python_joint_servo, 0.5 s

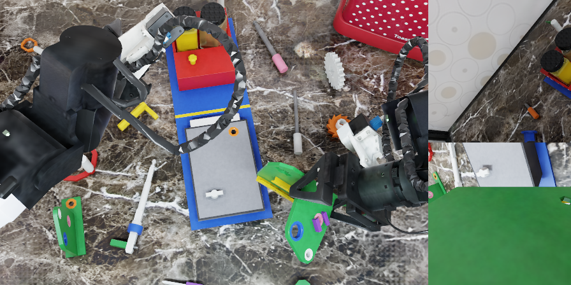R joints 17 63 53 -63 -39 36, 173 -142 170, 2 67 -74, -23 -72 -66, 74. L joints -38 75 71 -24 -27 35, 360 121 303, 89 -13 -44, -42 -61 -67, 30. Camera 1 -2 853, 36 1 -93, 0 -100 -1
right.servo_j([0.290, 1.108, 0.921, -1.100, -0.678, 0.626])
right.gripper.move(0.074)
left.servo_j([-0.655, 1.309, 1.233, -0.425, -0.470, 0.612])
left.gripper.move(0.030)

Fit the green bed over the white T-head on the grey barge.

right.servo_j([0.359, 1.166, 1.045, -1.135, -0.820, 1.110])
right.gripper.move(0.033)
left.servo_j([-0.984, 1.193, 1.069, -0.441, -0.513, 1.210])
left.gripper.move(0.031)
